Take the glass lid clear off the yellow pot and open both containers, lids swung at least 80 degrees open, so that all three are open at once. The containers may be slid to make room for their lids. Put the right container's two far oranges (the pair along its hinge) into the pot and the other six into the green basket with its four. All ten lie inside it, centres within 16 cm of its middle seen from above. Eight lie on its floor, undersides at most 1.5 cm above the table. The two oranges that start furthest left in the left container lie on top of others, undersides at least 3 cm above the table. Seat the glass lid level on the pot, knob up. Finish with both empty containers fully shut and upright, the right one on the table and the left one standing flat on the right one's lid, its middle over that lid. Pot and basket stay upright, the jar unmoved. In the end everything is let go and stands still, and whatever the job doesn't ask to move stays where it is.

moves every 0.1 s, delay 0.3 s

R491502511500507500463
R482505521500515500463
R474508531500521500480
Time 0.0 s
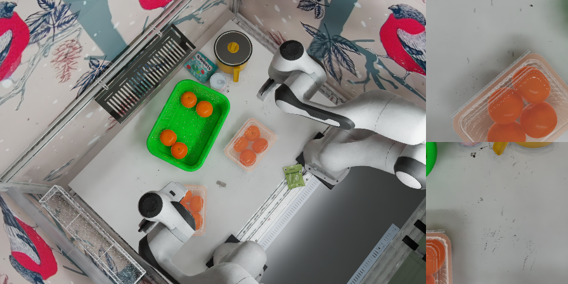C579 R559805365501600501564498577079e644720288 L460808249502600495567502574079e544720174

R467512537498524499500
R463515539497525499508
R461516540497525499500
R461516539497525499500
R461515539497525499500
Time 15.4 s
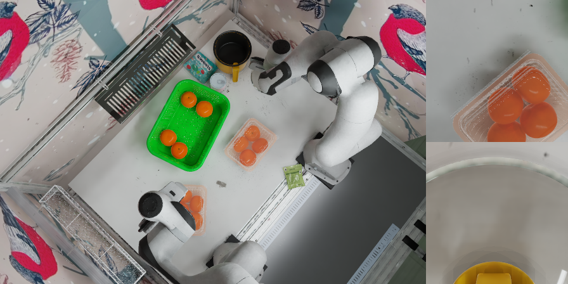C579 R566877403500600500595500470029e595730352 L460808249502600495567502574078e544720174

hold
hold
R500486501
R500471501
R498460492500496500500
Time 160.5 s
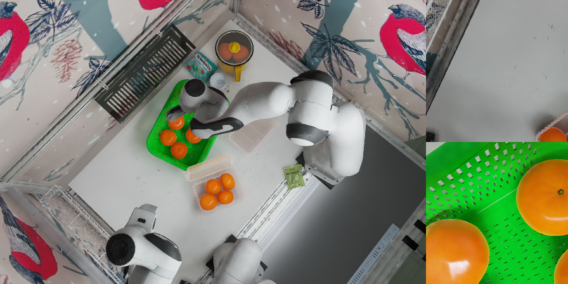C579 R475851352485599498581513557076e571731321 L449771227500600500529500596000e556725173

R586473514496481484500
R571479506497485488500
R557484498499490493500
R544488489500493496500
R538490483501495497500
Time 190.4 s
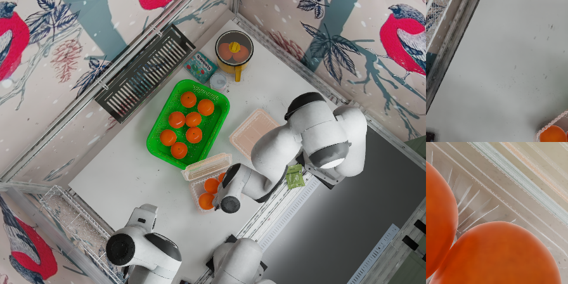C579 R517870278500594535552470580077e573729304 L449771227500600500528500596000e556725173

R503500500
R502500500
R502500500500500499495
R501500500500500499495
R501500500500500499495
R501500500500500499495
R501500500500500499495
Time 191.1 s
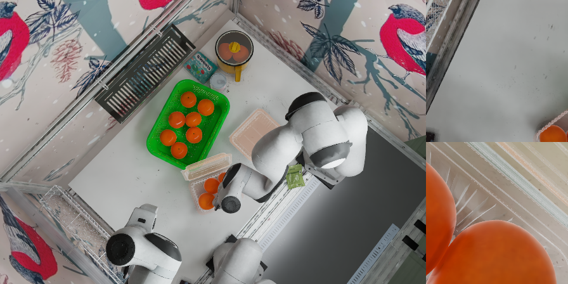C579 R517870278500594535552470580071e574729303 L449771227500600500528500596000e556725173

R500500500500500500495
R500500500500500500495
R500500500500500500495
R500500500500500500495
R500500500500500500495
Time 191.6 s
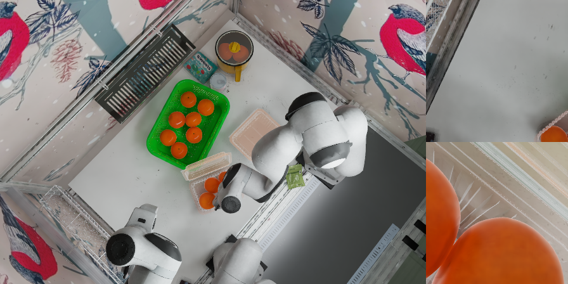C579 R517870278500594535552470580061e574729303 L449771227500600500528500596000e556725173

R500500500500500500495
R500500500500500500507
hold
hold
hold
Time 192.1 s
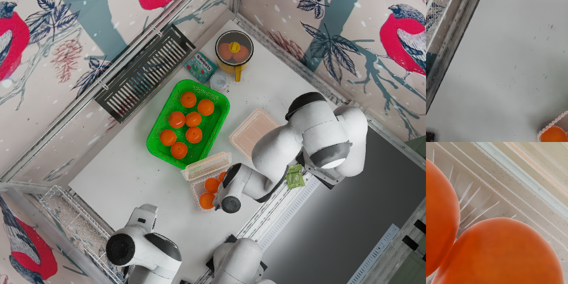C579 R517870278500594535551470580060e574728303 L449771227500600500528500596000e556725173

R500488498
R500477497
R500466496
R500459496
R501451498500499499500
R502447500499498499500
R502438502497498499500
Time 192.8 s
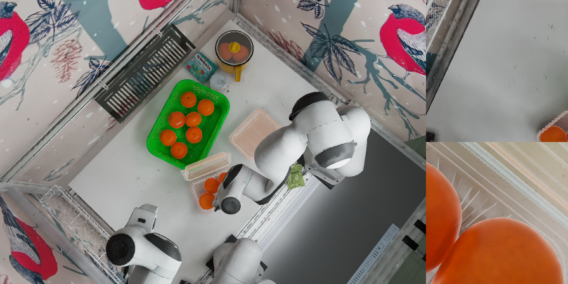C579 R517864276500594535552470580060e579725303 L449771227500600500528500596000e556725173

R502430504496497500500
R503424505496497500500
R503420506496496500500
R503422507496496500500
R503424507495496500500
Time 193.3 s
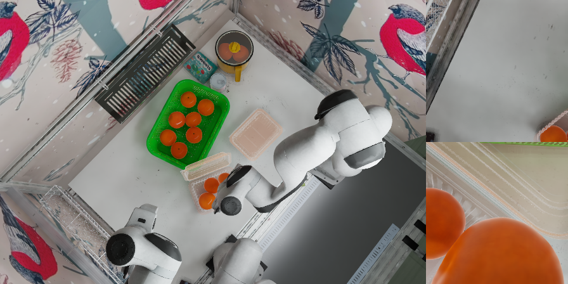C579 R516844274501595531551473582060e595718302 L449771227500600500528500596000e556725173

R499434514495497500500
R495442521494497500500
R489455534494497499500
R485466544493497498500
R480480556493498498500
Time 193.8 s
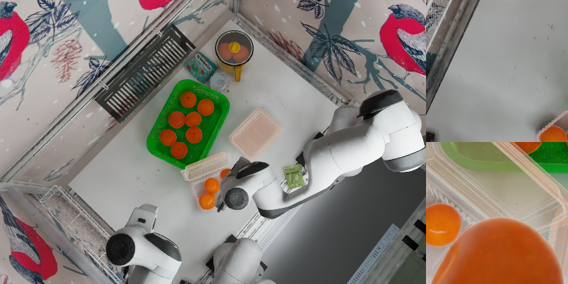C579 R518816276499597526547478585060e619714300 L449771227500600500528500596000e556725173

R478490563493498498500
R477500567493498498500
R475506567492497498500
R474517563492497499500
R473527560492497499500
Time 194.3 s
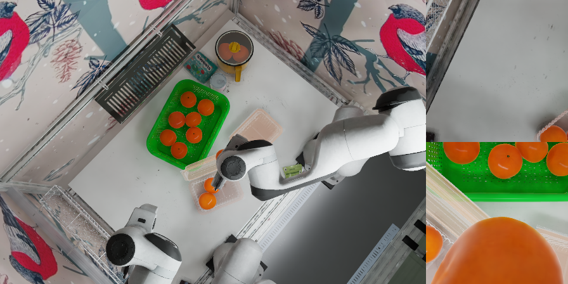C579 R513805298499598519545483588060e625714302 L449771227500600500528500596000e556725173

R472540556492497499500
R472549553492497499500
R473557551492497499500
R474562550492497499500
R474564550492497499500
